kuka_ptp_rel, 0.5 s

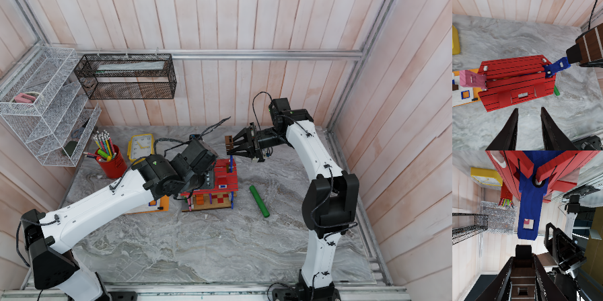R joints 10 112 109 -71 -70 99, 371 -86 289, -6 94 -32, -99 -10 -11, 29. L joints -52 96 95 -55 -18 -44, 294 -5 252, 58 -24 -78, -13 -97 21, 35. Camera -124 -62 877, 64 -1 -77, -1 -100 0

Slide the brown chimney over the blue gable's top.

R: PTP_REL {A1 -0.53, A2 1.71, A3 -2.99, A4 -0.01, A5 -1.64, A6 0.01}
R: GRIP(17.2)
L: GRIP(34.2)
